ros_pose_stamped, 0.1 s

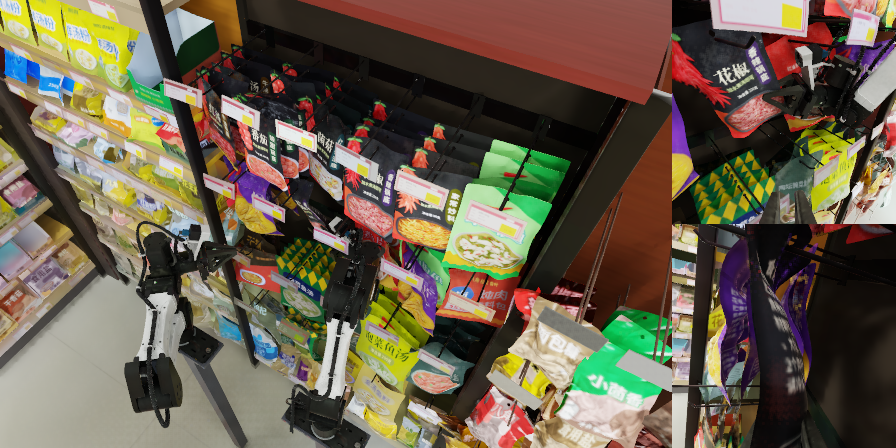R 421 27 1205, 26 96 12, 93 -28 24, 19. L 196 178 1243, 75 -66 -1, -66 -75 10, 9. Camera -302 -446 2273, 54 33 -77, 52 -85 0
right_pose: {position: {x: 0.4213, y: 0.0275, z: 1.2054}, orientation: {x: -0.474, y: -0.464, z: -0.645, w: 0.379}}
right_gripper: {position: 0.0188}
left_pose: {position: {x: 0.1959, y: 0.1780, z: 1.2429}, orientation: {x: 0.677, y: -0.220, z: 0.644, w: 0.280}}
left_gripper: {position: 0.0092}

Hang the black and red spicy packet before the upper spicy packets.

right_pose: {position: {x: 0.4253, y: 0.0294, z: 1.2011}, orientation: {x: -0.469, y: -0.442, z: -0.674, w: 0.361}}
right_gripper: {position: 0.0027}
left_pose: {position: {x: 0.1959, y: 0.1781, z: 1.2429}, orientation: {x: 0.677, y: -0.220, z: 0.643, w: 0.281}}
left_gripper: {position: 0.0100}
